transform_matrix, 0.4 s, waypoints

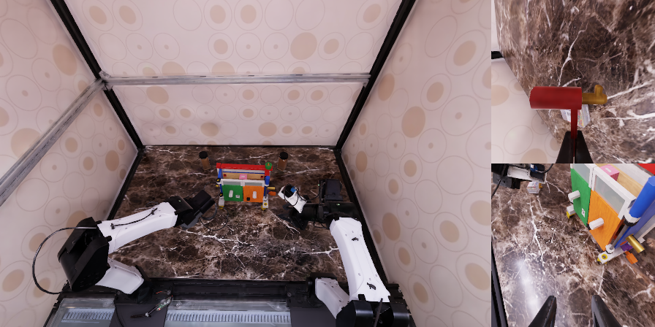R 232 -194 198, 35 69 -64, 86 -50 -7, 34. L 272 201 108, 52 40 -76, -60 -46 -65, 4. Camera -121 -72 885, 64 2 -77, 2 -100 -1
right matrix: 0.369 0.861 0.349 0.232 0.525 -0.504 0.686 -0.194 0.767 -0.070 -0.638 0.198; gripper: 0.034
left matrix: 0.608 -0.603 0.517 0.272 -0.794 -0.458 0.399 0.201 -0.004 -0.653 -0.757 0.108; gripper: 0.004

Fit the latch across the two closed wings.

right matrix: 0.280 0.957 -0.078 0.227 0.772 -0.176 0.610 -0.091 0.570 -0.231 -0.788 0.192
left matrix: 0.227 -0.632 0.741 0.234 -0.948 0.031 0.317 0.146 -0.223 -0.775 -0.592 0.127; gripper: 0.000
